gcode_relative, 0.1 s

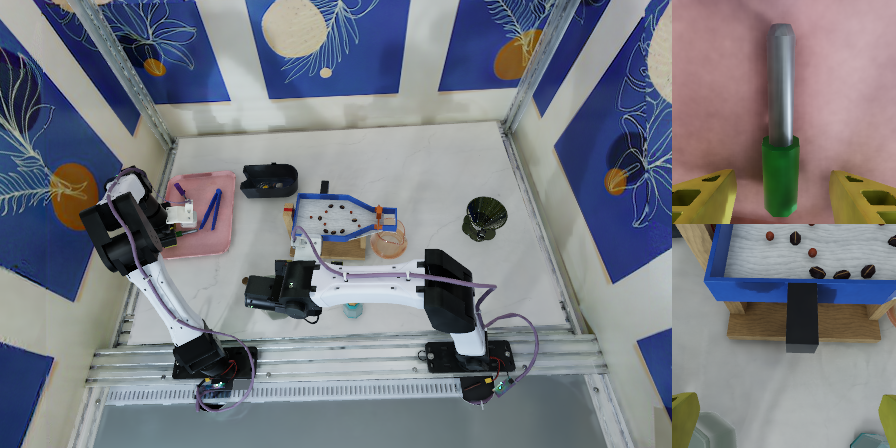R 183 59 159, 73 -4 -68, -7 -100 -2, 92. L 363 490 16, 0 -2 -100, -97 -24 0, 46. Camera -177 -33 935, 52 4 -86, -1 -100 -5

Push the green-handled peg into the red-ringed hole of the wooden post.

T1 G91 G1 X0.0 Y0.0 Z0.0 A0.0 B0.0 C-0.2 S93.0
T2 G91 G1 X0.0 Y0.0 Z0.0 A0.0 B0.0 C0.0 S45.2
